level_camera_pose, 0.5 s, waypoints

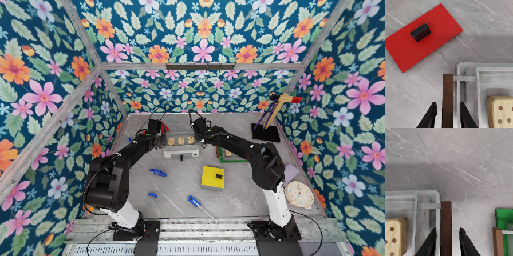R 59 697 488, -3 82 57, 100 0 5, 28. L -194 698 473, -3 82 57, 100 0 5, 30. Camera 804, 0 77 63, 100 0 0
R515674372497582557600500505028 L451674368497582557600500505030

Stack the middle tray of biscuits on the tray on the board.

R515674372497582557600500505017 L451675368497582557600500505019
